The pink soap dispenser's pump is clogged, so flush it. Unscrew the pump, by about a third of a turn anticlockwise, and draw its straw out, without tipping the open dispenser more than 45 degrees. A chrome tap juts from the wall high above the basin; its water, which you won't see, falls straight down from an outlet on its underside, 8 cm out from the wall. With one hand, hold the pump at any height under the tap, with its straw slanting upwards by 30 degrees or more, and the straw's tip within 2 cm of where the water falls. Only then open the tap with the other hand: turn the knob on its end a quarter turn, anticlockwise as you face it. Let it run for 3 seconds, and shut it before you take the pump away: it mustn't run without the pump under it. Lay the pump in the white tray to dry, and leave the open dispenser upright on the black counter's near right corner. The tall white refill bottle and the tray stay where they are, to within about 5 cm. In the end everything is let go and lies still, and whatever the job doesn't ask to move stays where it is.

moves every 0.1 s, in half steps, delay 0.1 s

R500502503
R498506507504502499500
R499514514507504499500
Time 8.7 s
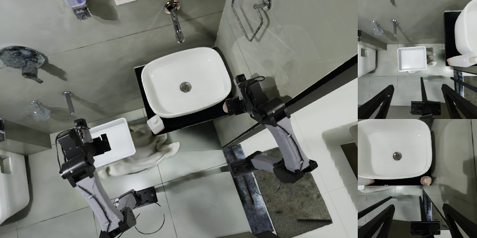C576 R561724327487586549596498529092 L414721280480587545596507528092

R497524524514506498500
R499526533523510499500
R500522540533514501500
R504518547541518501500
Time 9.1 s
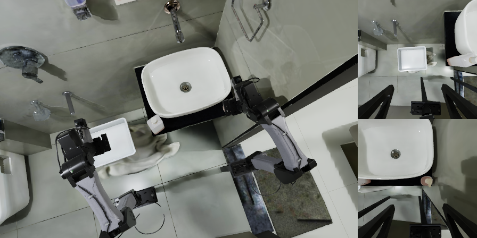C576 R560731328489586549596496529092 L414721280480587545596507528092

R504518553545520503500
R506520556548524503500
R508522554552526505500
R512522550553528506500
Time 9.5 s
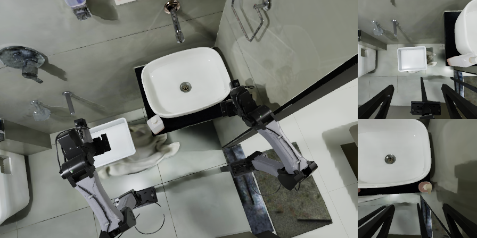C576 R560742333493578562597491522092 L414721280480587545596507528092

R515518545556530509500
R519514539556532512500
R522510534556532515500
R525506529554532516500
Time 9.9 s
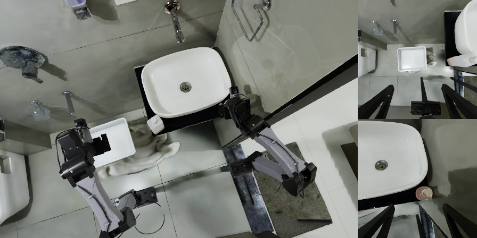C576 R562752335498568573598488514092 L414721280480587545596507528092

R528502523553530518500
R529496517550528517500
R527492513546528516500
R525484510541526517500
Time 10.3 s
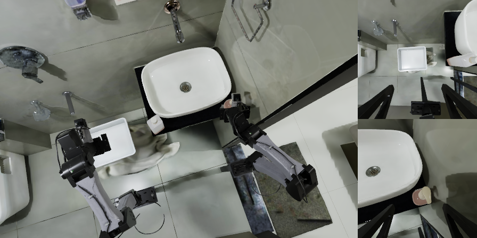C576 R566760335503556583599490503092 L414721280480587545596507528092

R522480510537522515500
R519476510530520513500
R515470511525516510500
R511468509519514510500
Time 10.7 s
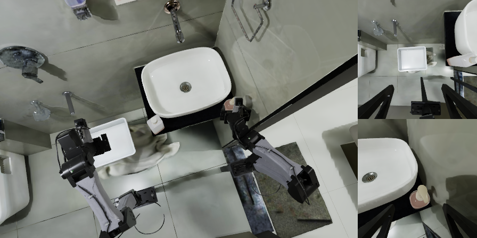C576 R567762335506547588600494497092 L414721280480587545596507528092

R512474508515512508500
R512478505512510505500
R511480504512510505500
R511482504511508504500
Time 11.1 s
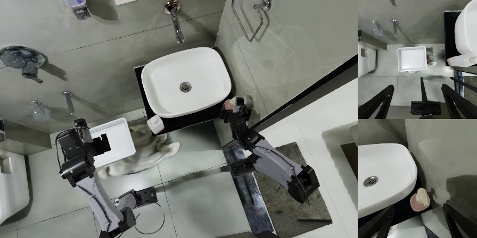C576 R568760336507543590600496494092 L414721280480587545596507528092

R507490502507506502500
R504496502
hold
hold
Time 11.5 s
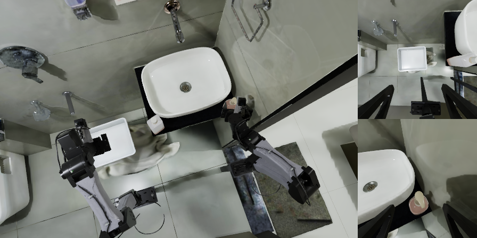C576 R569758337509540591600498491092 L414721280480587545596507528092

R499504498
hold
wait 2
R501518507504498499490
R502534517510498499490
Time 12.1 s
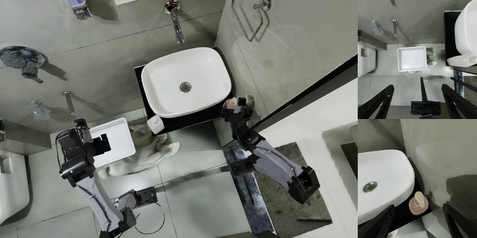C576 R569758337509539592600498491088 L414721280480587545596507528092

R502552530520498498494
R501552544529498496500
R498542549536498498500
R492526552540496503500
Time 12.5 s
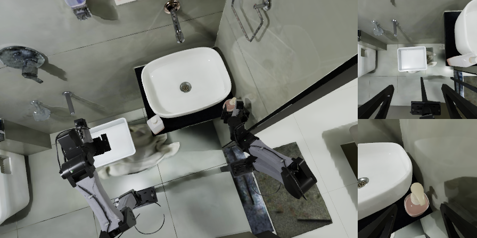C576 R571772338511536592599494490083 L414721280480587545596507528092

R489486545539496508500
R486470539537496512500
R484470530532496512500
R490498519519496507500
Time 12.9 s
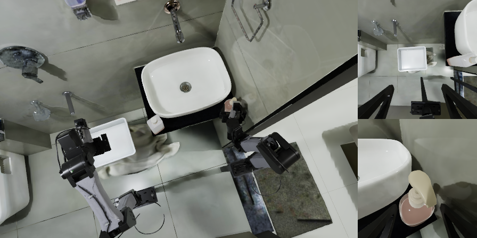C576 R570779343511525596599496490083 L414721280480587545596507528092

R495506512513496502500
R496502511511496504500
R496500511510496502500
R497506508507496502500
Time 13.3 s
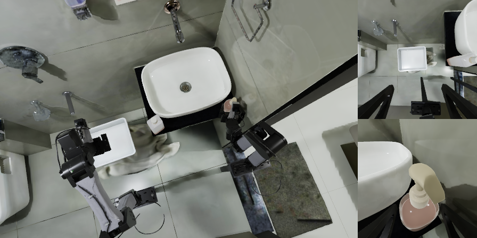C576 R570782343511523597599497489083 L414721280480587545596507528092

R497510508506496500500
R498508507
R497508505
R497508505
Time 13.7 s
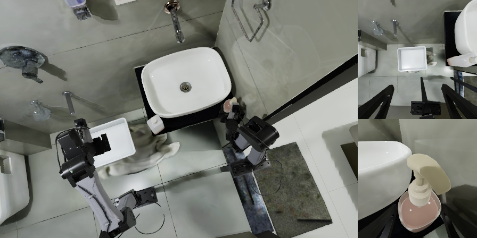C576 R570784344511521597599499489083 L414721280480587545596507528092

R498510504
R498508504
R497502505
R498502504499496496500
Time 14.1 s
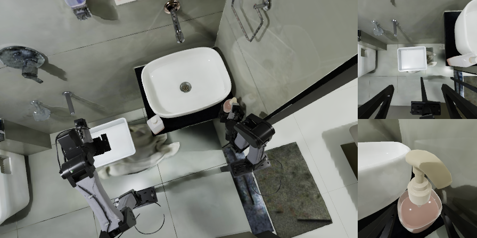C576 R570785344511520597599500489083 L414721280480587545596507528092

R498506504498496494500
R498506504498496494500
R498506504498496494500
R497506503497496497500
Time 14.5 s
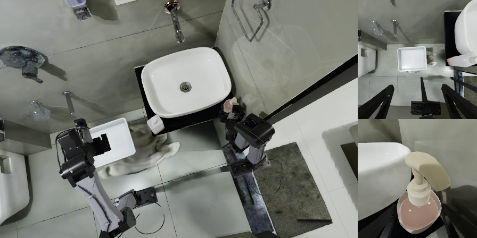C576 R570785344511520597599499489083 L414721280480587545596507528092

R494504502
R494500502
R496500501
hold
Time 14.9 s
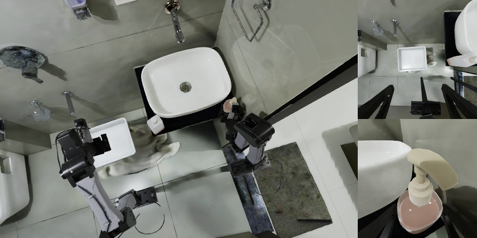C576 R570785344510521597600498491083 L414721280480587545596507528092

hold
hold
R501500502500500500460 L504510502500500497478
R501500502500500500460 L510520505500498497478
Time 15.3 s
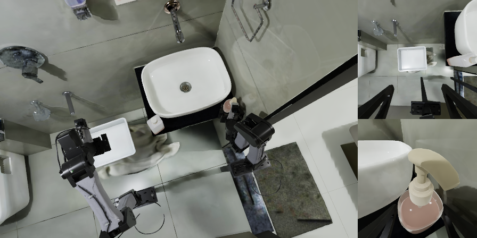C576 R570785344509521597600498491068 L414721280480587545596507528082

R503500500500500500460 L518536508500496494488
R503500500500500500460 L525540513503494492500
R503500500500500500460 L527538513509492492500
L526532514510490494500
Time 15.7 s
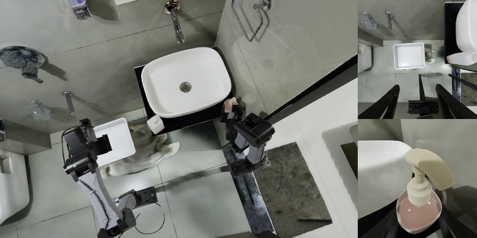C576 R570785344509521597600498491066 L417730281485590540596503528071

R500486494 L529532515509490492500
R499474487 L527532516508488491500
R490454474 L527534513506488489500
R484438461500500500490 L530536511505488488500
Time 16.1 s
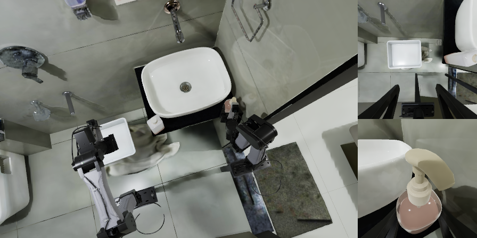C576 R570784344509522597600497492066 L421737282488591539595499531071

R464450447497500497490 L529528509506488489500
R460480436491502492490 L528522508506490489500
R459510435484504485490 L525516507506490489500
R480510456487510488490 L519506507506492492500
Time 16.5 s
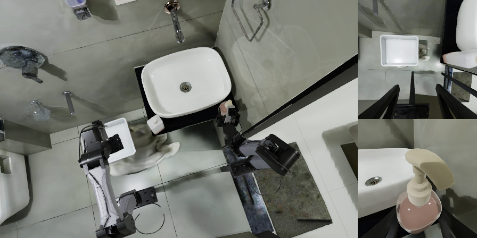C576 R559778334499525597600493503066 L425745283492593536593495535071

R478484463498510491490 L522508504505494490500
R471466461505506496490 L527512503504494489500
R456456450507500496490 L533522501501494486500
R470458465508504501490 L528514502502496487500
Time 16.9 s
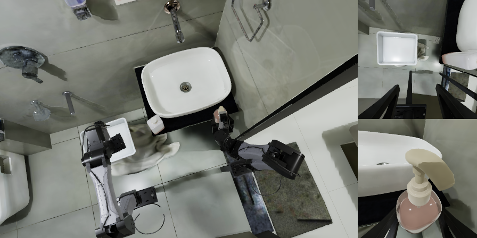C576 R552779327495530595599486509066 L427748283493594535592493538071

R471456467510502502490 L530512503502496487500
R468456464510498502490 L531514502501496486500
R452450454510490502490 L535522501500496484500
R464450471511496506490 L530516501499496487500
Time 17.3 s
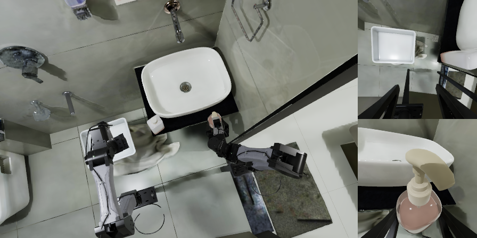C576 R543777318485531594596483521066 L431752283497595532591490539071

R462452475509492508490 L531516502498494486500
R458456470507488508490 L534518502497494484500
R451456468504486507490 L535524501495494483500
R434456464501478510490 L538528498491494481500
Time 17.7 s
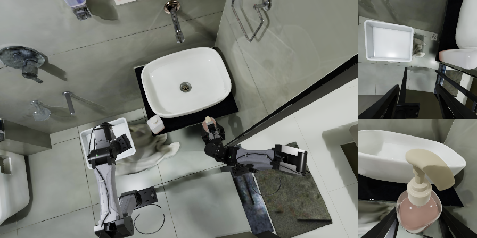C576 R537775313477532592594482530066 L434754283500595531590487541071

R425462462498472510490 L541532498490494480500
R437468468498474510490 L535526501493494483500
R430474466497468508490 L538528498491494481500
R420476464495462507490 L540526497490492480500
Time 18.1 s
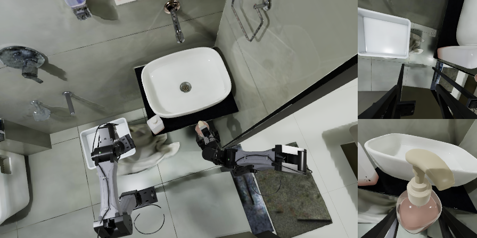C576 R528774308463535586588484544066 L437758282505596527588484544071

R428472470498470510490 L536522498491494481500
R414468466496464514490 L537524497489494481500
R405464464497460518490 L539524495487494479500
R393464460497452521490 L544528493486494478500
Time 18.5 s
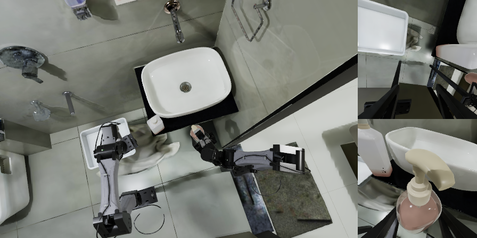C576 R519777302449542575577483561066 L441761282510597522586480547071

R387460459499448523490 L547528490485492476500
R388456460500444524490 L549526489483492475500
R389450462502444527490 L549524492482492476500
R393448466505444527490 L547522490480492475500
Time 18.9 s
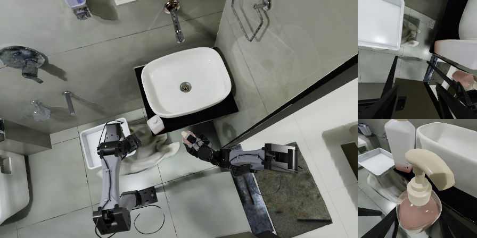C576 R509781295434547559561486578066 L446765282517597517583477551071

R395446465508442527490 L548520488480492475500
R396444466509442529490 L546516483480494475500
R400442468512440532490 L548514482479494476500
R406444468514440531490 L547514480476494476500
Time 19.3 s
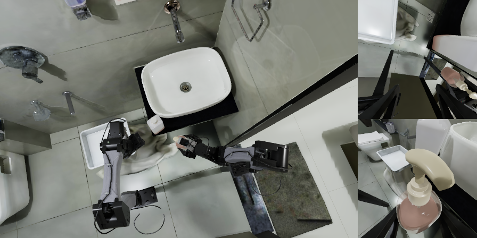C576 R499785290420549536535488593066 L451768282525596510579473555071

R409446468516440531490 L545512479476494476500
R411448469516438531490 L544508477475494477500
R413452467519438531490 L544504475475494477500
R419456468519438531490 L543500470472494477500
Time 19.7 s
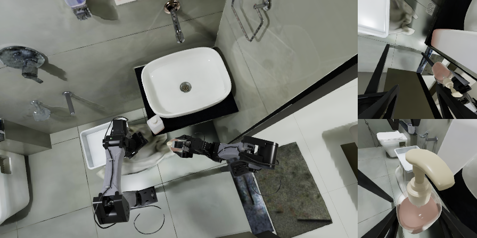C576 R492789286414548517513487598066 L455770282532595505577472558071

R423462467521436530490 L542496469472494477500
R424466468521436530490 L539490469469496477500
R425470470521436527490 L539486469469496477500
R441460475517452528490 L533484474476496481500
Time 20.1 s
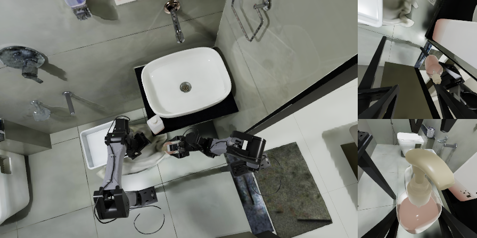C576 R484794282412546493483483597066 L459772280539592496573472562071

R448464474515454527490 L531480475477496483500
R456474474514458522490 L530478474477496483500
R456482477514458519490 L529478475476498484500
R463480482512468516490 L526480475478498484500
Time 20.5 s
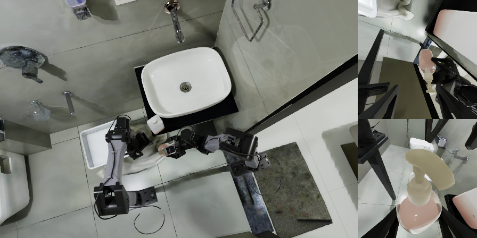C576 R479794280412542479467476591066 L461772279543590491572472564071

R470482481508472515490 L524480476480498486500
R474484483506474513490 L523480477481498487500
R473488484505474512490 L523480477481498487500
R474488486505474512490 L523480477481498487500
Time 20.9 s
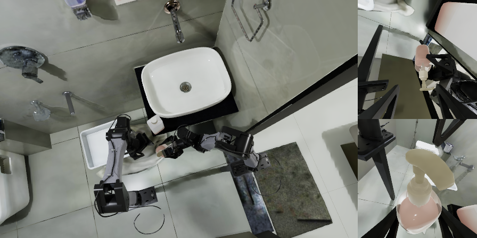C576 R477795278413541472459473587066 L462771279545589489571472565071

R478484487502480511490 L521480479482498489500
R480484486502480511490 L521480479482498489500
R481486485502480511490 L521480479482496489500
R481484487501484510490 L520480480482496489500
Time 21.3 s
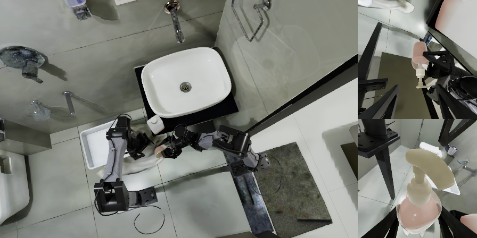C576 R475796278415541467454471584066 L462771278546588487570473565071

R484480490501486510490 L518480481484496490500
R486478491499490508490 L517480480484498490500
R485478492499490508490 L517480480485498492500
R486478493498492510490 L515482481485498492500
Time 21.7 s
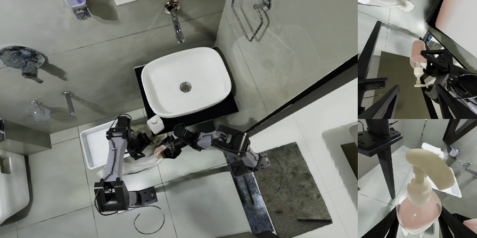C576 R475797277416541465451470582066 L463771278547587486570473566071

R485476492498492510490 L514484482486498493500
R489480494499494508490 L510490484488498495500
R490486495501496507490 L507494486492498497500
R495490497500498506490 L503498492
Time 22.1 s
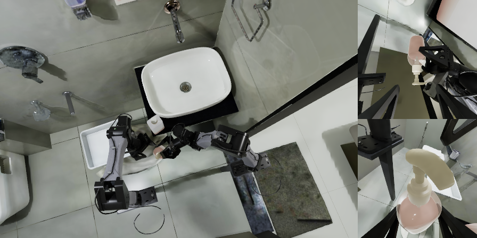C576 R474795276416539462450470581066 L465769276550584482568474568071

R496492498
R494494500
R496494501
R496494501
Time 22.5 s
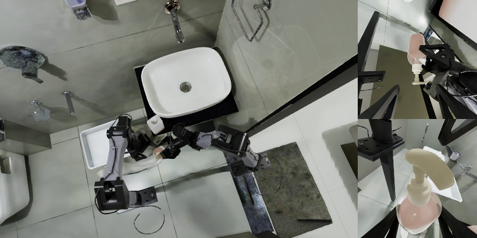C576 R473795276416538461449470581066 L465768276551584481568475569071

R498496501
hold
hold
hold
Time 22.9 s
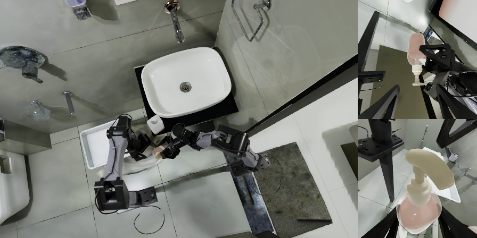C576 R473794276415537462450468580066 L465768276551584481568475569071

hold
hold
L505508496500492497486
L511516491500484494486
